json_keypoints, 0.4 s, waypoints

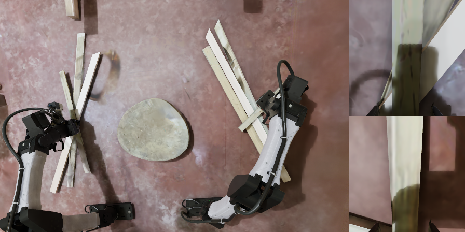R 395 -483 33, 7 -5 -100, -79 -61 -2, 43. L 412 326 43, 22 5 -97, 12 -99 -2, 46. Camera 422 -251 903, -3 15 -99, -13 -98 -14
{"right": {"points": [386.8, -476.8, 153.0, 419.8, -463.5, 34.2, 370.1, -501.9, 32.7]}, "left": {"points": [386.0, 320.1, 159.9, 416.5, 292.7, 42.3, 408.3, 358.7, 43.6]}}

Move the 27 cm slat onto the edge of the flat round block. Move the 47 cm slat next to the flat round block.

{"right": {"points": [384.9, -475.8, 152.6, 417.3, -461.5, 33.7, 367.8, -499.8, 32.1]}, "left": {"points": [383.5, 319.4, 156.8, 412.1, 291.8, 38.9, 404.0, 357.1, 40.0]}}
